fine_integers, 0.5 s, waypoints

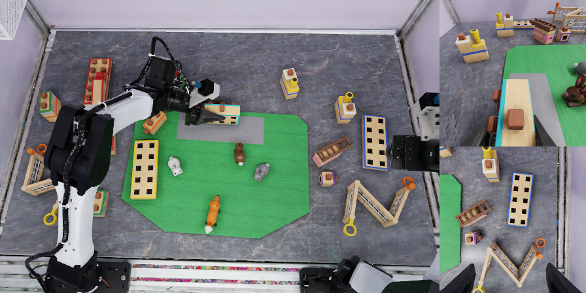R 264 -406 196, 39 1 -92, -1 -100 -2, 76. L 432 -3 59, -1 -93 -37, -100 2 -3, 43. Camera -1 -28 863, 38 3 -93, 3 -100 -2
26408,-40596,19600,-30594,245,-6287,7570,43231,-341,5939,14539,-15182,10201,4259

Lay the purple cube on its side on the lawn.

26849,-40878,19739,-30706,-60,-6577,7690,42266,-298,5528,14185,-14856,9856,0
